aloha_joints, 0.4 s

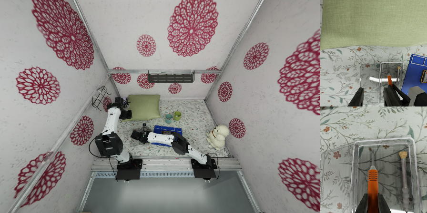R joints 73 144 124 -48 28 68, 242 218 50, 57 18 -80, 5 -98 -19, 14. L joints 10 92 88 -72 11 3, 335 330 207, 30 -15 -94, 7 -98 18, 30. Camera -127 64 887, 66 -1 -75, -1 -100 1
[0.174, 1.606, 1.539, -1.248, 0.198, 0.047, 0.32, 1.278, 2.513, 2.170, -0.831, 0.488, 1.191, 0.15]

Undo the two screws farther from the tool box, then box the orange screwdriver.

[0.174, 1.606, 1.539, -1.248, 0.198, 0.047, 0.33, 1.300, 2.503, 2.126, -0.784, 0.479, 1.224, 0.11]
